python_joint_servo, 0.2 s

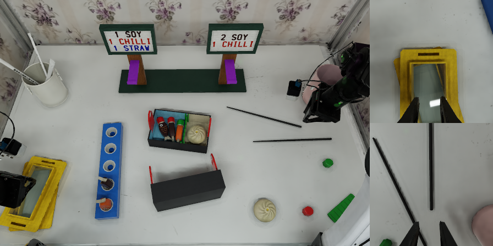R joints -16 119 96 -66 -14 -86, 395 -370 73, 8 24 -97, 94 -33 0, 24. L joints 43 63 34 -44 24 51, 199 401 74, 48 -10 -87, -20 -98 0, 26. Camera 8 -9 717, 49 0 -87, 0 -100 0
right.servo_j([-0.281, 2.075, 1.667, -1.155, -0.244, -1.504])
right.gripper.move(0.024)
left.servo_j([0.759, 1.108, 0.597, -0.763, 0.413, 0.893])
left.gripper.move(0.026)

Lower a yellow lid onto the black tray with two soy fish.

left.servo_j([0.749, 1.128, 0.594, -0.743, 0.404, 0.885])
left.gripper.move(0.067)
